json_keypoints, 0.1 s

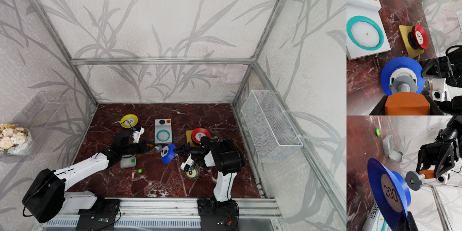R 274 -87 102, 10 99 -8, 3 8 100, 3. L 277 48 149, 37 -78 -50, -27 -61 74, 44. Camera -107 -85 905, 63 1 -78, 1 -100 -1
{"right": {"points": [262.2, -206.4, 111.7, 273.2, -88.2, 90.5, 274.0, -86.4, 113.8]}, "left": {"points": [232.4, 141.2, 209.2, 268.5, 27.9, 173.0, 286.2, 67.1, 125.2]}}

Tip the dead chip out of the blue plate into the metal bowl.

{"right": {"points": [254.4, -210.4, 119.9, 269.2, -92.8, 98.6, 270.9, -91.2, 118.5]}, "left": {"points": [236.2, 141.7, 207.8, 279.4, 45.5, 149.6, 285.1, 58.6, 135.6]}}
